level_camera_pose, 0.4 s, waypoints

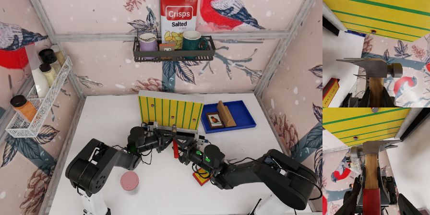R 57 729 415, -76 11 64, -3 98 -21, 62. L 51 728 454, 92 10 38, 3 -98 18, 18. Camera 888, -1 76 65, 100 1 0
R514682354424511564497598479062 L513682364592510538503402518018

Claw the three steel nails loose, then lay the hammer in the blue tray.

R514682354424512564497598479019 L513683364592510538503402518000
